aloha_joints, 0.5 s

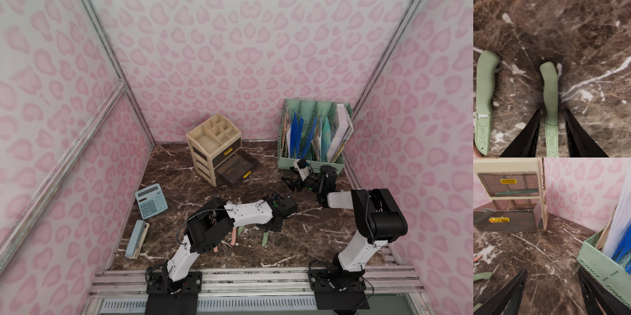R joints 2 101 39 40 -44 -15, 414 -179 118, 65 71 -27, 73 -68 -2, 75. L joints -64 122 87 -46 -10 -46, 216 -72 16, 22 -6 -97, -30 -95 -1, 37. Camera -119 63 884, 64 0 -77, -1 -100 -1
[-1.111, 2.129, 1.517, -0.798, -0.178, -0.795, 0.39, 0.030, 1.757, 0.677, 0.691, -0.764, -0.264, 0.79]

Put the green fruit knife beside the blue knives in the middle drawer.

[-1.112, 2.125, 1.527, -0.812, -0.178, -0.797, 0.00, 0.030, 1.757, 0.677, 0.691, -0.764, -0.264, 0.79]
